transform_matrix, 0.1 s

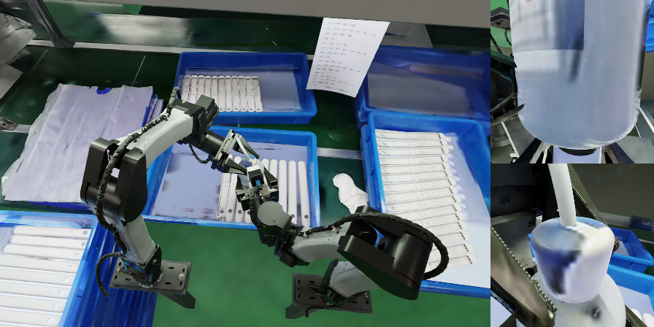R 259 -6 201, 94 33 -6, 33 -94 11, 70. L 256 -1 255, -28 -92 -28, 94 -32 10, 50. Camera -130 -13 874, 53 3 -85, 9 -100 2
right matrix: 0.015 0.333 0.943 0.259 0.125 -0.936 0.329 -0.006 0.992 0.113 -0.056 0.201; gripper: 0.070
left matrix: 0.184 0.941 -0.285 0.256 0.233 -0.323 -0.917 -0.001 -0.955 0.102 -0.279 0.255; gripper: 0.050

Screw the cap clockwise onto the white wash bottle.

right matrix: 0.015 0.333 0.943 0.259 0.125 -0.936 0.328 -0.006 0.992 0.113 -0.056 0.201; gripper: 0.029
left matrix: 0.184 0.941 -0.284 0.257 0.233 -0.323 -0.917 0.000 -0.955 0.103 -0.279 0.261; gripper: 0.009
